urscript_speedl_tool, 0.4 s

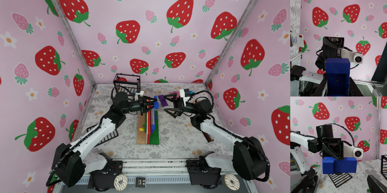R 112 516 368, -98 -20 9, 6 14 99, 91. L 56 519 373, 97 2 23, -3 -98 18, 29. Camera 878, 0 78 62, 100 0 0

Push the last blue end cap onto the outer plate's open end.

speedl(in_tool([0.000, 0.000, 0.000, 0.00, 0.00, 0.00]), a=5) # right
rq_move(1) # right
speedl(in_tool([0.002, 0.000, -0.001, 0.01, 0.00, 0.01]), a=5) # left
rq_move(255) # left
